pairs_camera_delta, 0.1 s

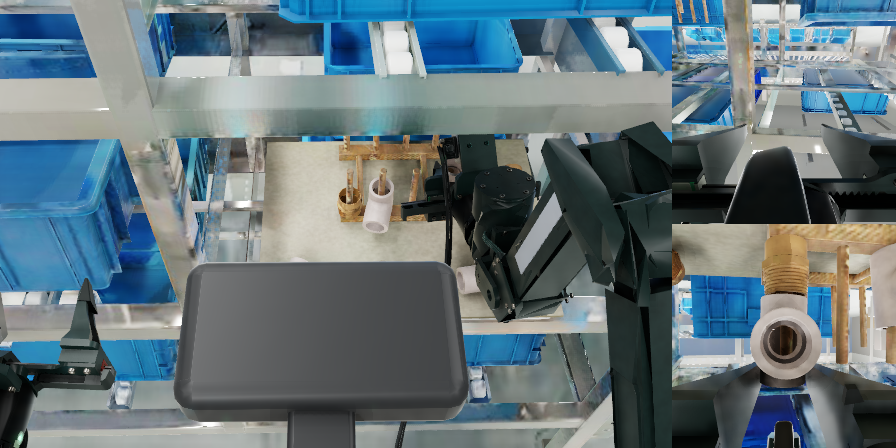R 151 -72 919, -16 -58 80, -98 15 -10, 33. L -259 60 609, 5 -80 60, -100 -3 4, 84. Camera 799, 0 -55 -83

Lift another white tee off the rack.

R: position x=-2 y=-25 z=-34 rotation rx=+0.5 ry=-0.1 rz=+0.1 grip=-11 | L: position x=+0 y=+0 z=+0
